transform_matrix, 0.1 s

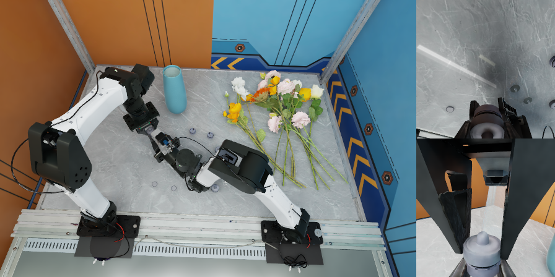R 295 183 116, 69 72 12, 70 -70 12, 25. L 296 189 146, 1 -13 -99, 58 -81 12, 29. Camera -139 -12 837, 51 0 -86, 3 -100 2
right matrix: -0.174 0.705 0.688 0.295 -0.002 -0.699 0.715 0.183 0.985 0.123 0.123 0.116; gripper: 0.025
left matrix: 0.817 0.577 0.012 0.296 0.573 -0.808 -0.134 0.189 -0.068 0.117 -0.991 0.146; gripper: 0.029

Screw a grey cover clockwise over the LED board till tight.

right matrix: -0.187 0.702 0.687 0.295 -0.028 -0.703 0.711 0.183 0.982 0.114 0.151 0.121; gripper: 0.000
left matrix: 0.873 0.488 0.010 0.295 0.485 -0.864 -0.136 0.189 -0.058 0.124 -0.991 0.146; gripper: 0.023
